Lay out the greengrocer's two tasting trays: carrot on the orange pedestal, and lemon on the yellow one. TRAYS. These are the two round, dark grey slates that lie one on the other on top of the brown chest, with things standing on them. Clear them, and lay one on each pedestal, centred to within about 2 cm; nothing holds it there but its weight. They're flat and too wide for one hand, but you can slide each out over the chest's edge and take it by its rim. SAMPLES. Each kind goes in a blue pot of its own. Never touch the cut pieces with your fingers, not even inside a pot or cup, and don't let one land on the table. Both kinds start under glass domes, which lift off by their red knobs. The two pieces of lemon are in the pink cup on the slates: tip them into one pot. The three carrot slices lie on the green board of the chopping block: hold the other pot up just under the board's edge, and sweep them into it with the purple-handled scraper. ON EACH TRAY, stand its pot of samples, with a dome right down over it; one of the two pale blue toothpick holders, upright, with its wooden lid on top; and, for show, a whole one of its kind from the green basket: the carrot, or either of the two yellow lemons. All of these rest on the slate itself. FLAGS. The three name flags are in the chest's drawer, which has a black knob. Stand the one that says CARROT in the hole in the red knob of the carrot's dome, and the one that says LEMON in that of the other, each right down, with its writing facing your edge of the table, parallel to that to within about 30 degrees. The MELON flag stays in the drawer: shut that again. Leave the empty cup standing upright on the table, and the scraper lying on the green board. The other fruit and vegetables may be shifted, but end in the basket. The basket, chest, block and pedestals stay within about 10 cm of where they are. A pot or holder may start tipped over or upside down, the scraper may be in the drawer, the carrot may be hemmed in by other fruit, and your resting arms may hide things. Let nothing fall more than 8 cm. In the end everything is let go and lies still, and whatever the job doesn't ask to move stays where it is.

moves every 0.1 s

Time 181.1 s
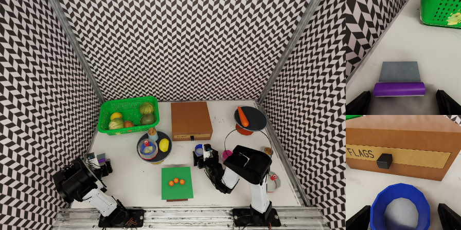C551 R539717359481534592598499521092 L396719342473553581595499532089

R492505505500496498493 L489497511502496502493
R493503502500497499495 L493497505501497501500
R494503502500497499500 L495498504
R494503502 L495499504
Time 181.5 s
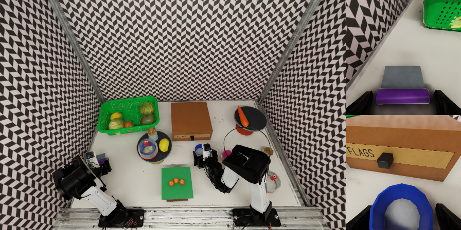C551 R538717360480535592598499522086 L395719343472552581594500533083

R494503502 L495499504
R495502502500498499490 L496499503500498500491
R497502501500499499490 L498500502500498500491
R499501500500499499494 L499501500500499500495
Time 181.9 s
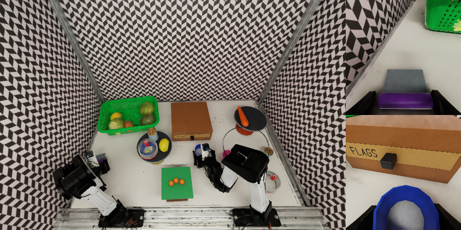C551 R537717360478534591597498524077 L394718344470551580594500535075

hold
hold
hold
R501500500500500500460 L500500500500500500460
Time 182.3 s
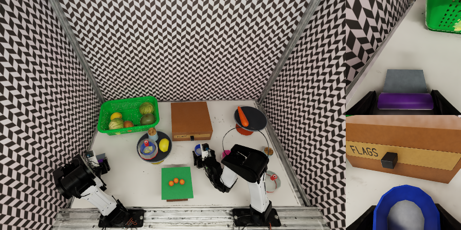C551 R537718360478535591597498524074 L394718344470551580594500535070

R501500500500500500460 L501500500500500500460
R501501500500500500460 L501500500500500500460
R501501500500501500460 L500500499500500500460
R501500500500500500460 L500500499500500500460
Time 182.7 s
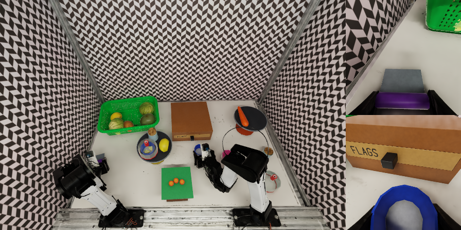C551 R537718360478534591597498524071 L394718344470551580594500535066

R501490500 L500493500
R501479500 L501485500
R501468499 L501478500
R500461499 L500474501
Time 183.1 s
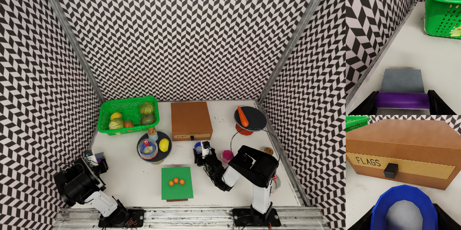C551 R536710361477532592597500524071 L393713344469549581594501535066

R502477498 L501482500
R502495497497500497490 L502491498497500497490
R502506497496500496490 L503497497496500496490
R501504498497500497490 L502496498497500497490
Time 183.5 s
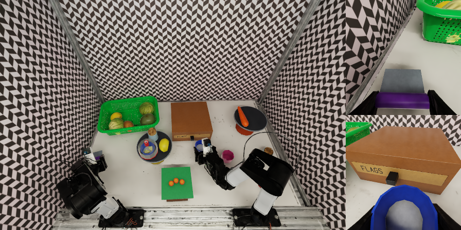C551 R537706361478533592597499524071 L394709344469551581594500535066

L500491500
L499491500
R498496500 L499493501
R498494501 L499495501
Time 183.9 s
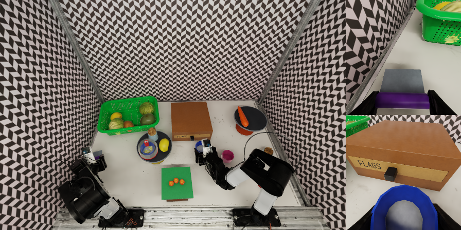C551 R537708360478536591597497524071 L394708344470552580594500535066

R498493502 L500496501
R499494502 L499494501
R499496501 L498494502
R500499501 L498494502
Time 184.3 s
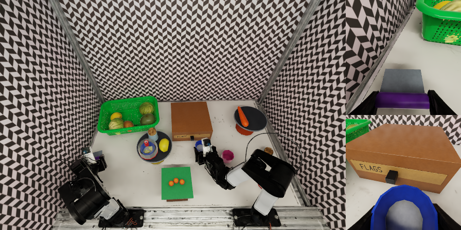C551 R537706360478535591597498524071 L394708344470552580594499535066

L498496502
L500498500
hold
hold
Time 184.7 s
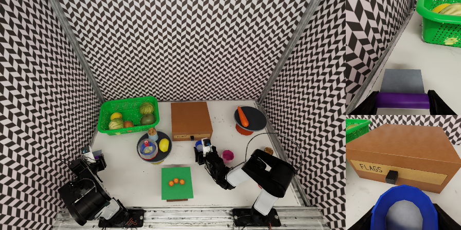C551 R537706360478535591597498524071 L394707344470551580594500535066

hold
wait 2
R499497489500494500490 L508495499498506502490
R497494479500487500490 L516490498496513503490
R496492468500477500490 L528482496494521505490
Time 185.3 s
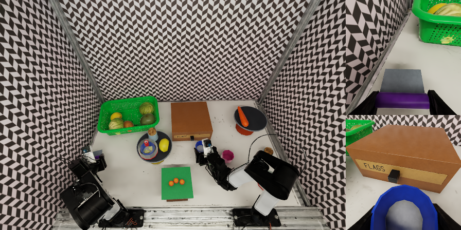C551 R537705357473534590596498529071 L396704344472552581595502531066

R495491462500470500490 L537478496493528506490
R493492459500464499490 L546479492490531505490
R490492456500460499490 L551483488488533504490
R488496452499457498490 L556484484486534503490
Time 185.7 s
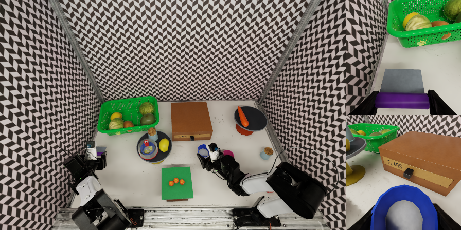C551 R537699348448531580584499555071 L404692343487553584599514506066

R487501448498456496490 L560484482485535503490
R487507444497455495490 L565481479485537503490
R488510441496454495490 L568478476485538503490
R490513439494453495490 L569477472484538503490
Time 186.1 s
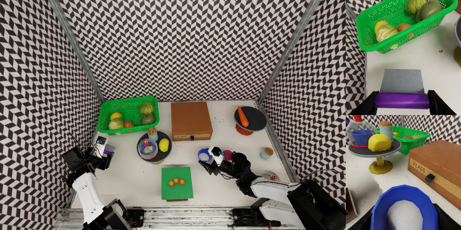C551 R536695337424530557559495581071 L420681341509562578593523471066

R491513437494453495490 L570476469484538503490
R490509438494454496490 L568478466484537503490
R490503440495455498490 L565481464484535503490
R492503441495458500490 L560485463484532504490
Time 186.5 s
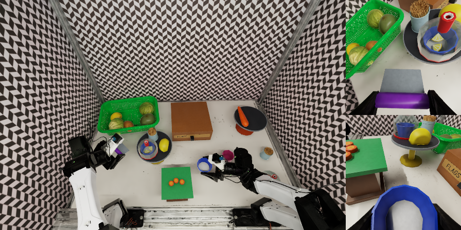C551 R533695323409535524523493597071 L440670335531571563573525437066

R494504441494459500490 L556487463484530505490
R495506441493461500490 L551490464484529505490
R497506443493463500490 L547492465484528506490
R498505444493466501490 L544497466484526507490
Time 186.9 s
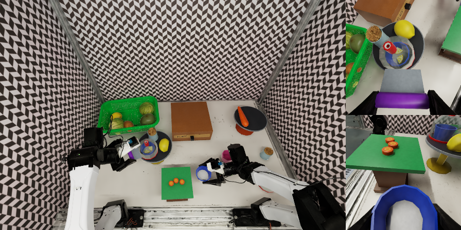C551 R532696312408538493489492599071 L459664327544579544546522414066

R498504445492468502490 L543500466485526508490
R500502456491477502490 L541505466485526509490
R502499468491486503490 L540507467485525509490
R504497478492493503490 L540515467485525510490
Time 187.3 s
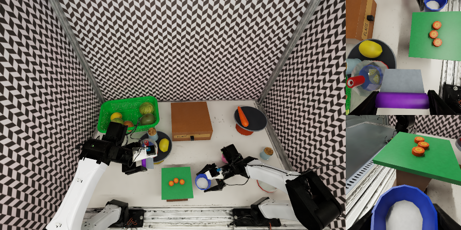C551 R531698303411539475470492595071 L475663317547586520512516402066

R503496482492495503490 L539520468486525510490
R502496485491496503490 L534525471487523510490
R502495485491497503490 L530527475489521510490
R501496488492498502490 L517520484492512507490
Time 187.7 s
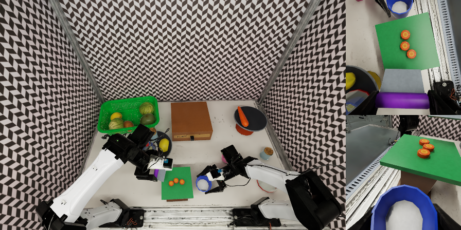C551 R532697301411537472467494594071 L488670309542591498483506402066

R501497491494498501490 L507513491494505504490
R501499494495499501490 L499508496496500503490
R501500496 L497507496496499503490
L497507496495499503490
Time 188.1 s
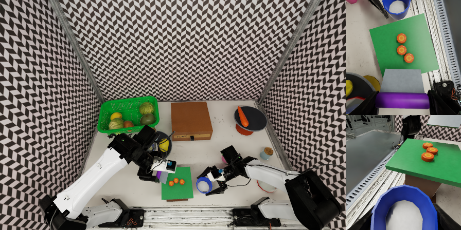C551 R532696299411534469466498594071 L489670308541591496480505402066

L497507495495500503490
R500502500 L497507495495500502490
R500502500 L497506495496500502490
R500502500 L498503496497500501490
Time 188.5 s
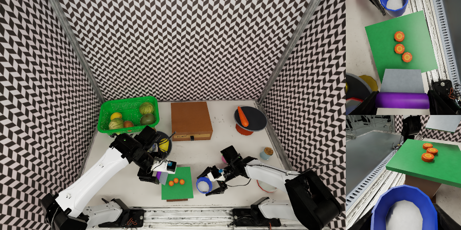C551 R532696299411534469466498594071 L489672307539592494480502402066

R500502500 L499501497
R500502501
hold
hold
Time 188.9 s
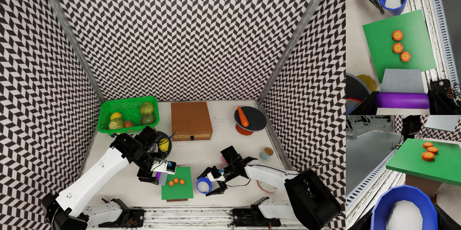C551 R532696299411534469466499594071 L488672307538592493480501402066

hold
hold
R495503501 L501504500
R490506501501500499490 L502509500
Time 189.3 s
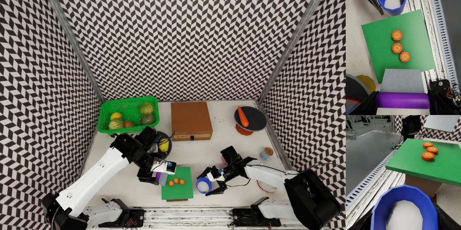C551 R531697298411534468466499594071 L488673306538592492480500402066

R485507500 L502513500
R483506503 L503514502502499499490
R482503506 L504512503503499498490
R481501509503502499490 L504510504504499497490
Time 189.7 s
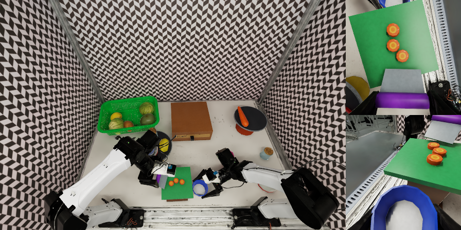C551 R526698296412534466464500593071 L488679306537592490481497402066

R480500509503502499490 L504504504504500497490
R479499508503503499490 L504500504504500497490
R484498509503503500490 L512498502503500498490
R490497510504504501490 L519498500503500498490
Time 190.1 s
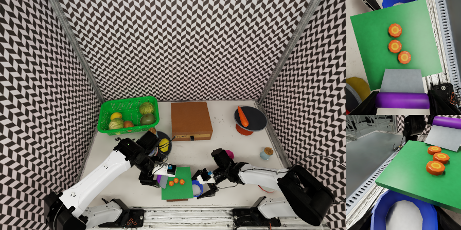C551 R522698296413534465463501593071 L489680306539592491482498402066

R495499511503504500490 L524498498
R497500508503503500490 L527499499
R498501507503502500490 L526498502503499500490
R498501506503502500490 L523497504504498500490
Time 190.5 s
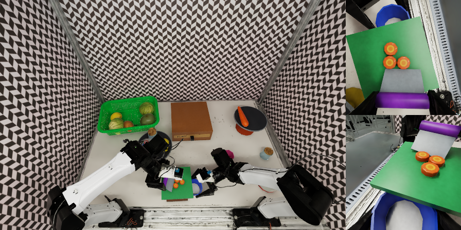C551 R521698297412534466464500593071 L496680303539591489479498402066

R499501505503502500490 L519497505504498501490
R499500504 L513497506504498500490
R500500502 L512497506504498500490
L512497506504498500490
